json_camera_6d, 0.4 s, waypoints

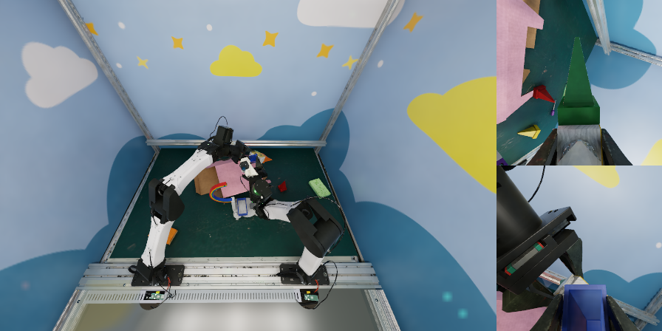R 26 -28 729, -5 -89 46, 89 -25 -39, 37. L 13 -58 785, 78 8 62, 36 -87 -34, 38. Camera 800, 2 -63 -78
{"right": {"position": [0.026, -0.028, 0.729], "rotation": [-0.458, -0.387, -0.801, 0.888, -0.252, -0.385], "gripper": 0.037}, "left": {"position": [0.013, -0.058, 0.785], "rotation": [-0.508, -0.493, 0.706, 0.362, -0.866, -0.344], "gripper": 0.038}}

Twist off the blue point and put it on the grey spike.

{"right": {"position": [0.016, -0.020, 0.697], "rotation": [-0.447, -0.381, -0.809, 0.893, -0.244, -0.379], "gripper": 0.031}, "left": {"position": [0.014, -0.057, 0.784], "rotation": [-0.497, -0.503, 0.707, 0.367, -0.860, -0.353], "gripper": 0.000}}
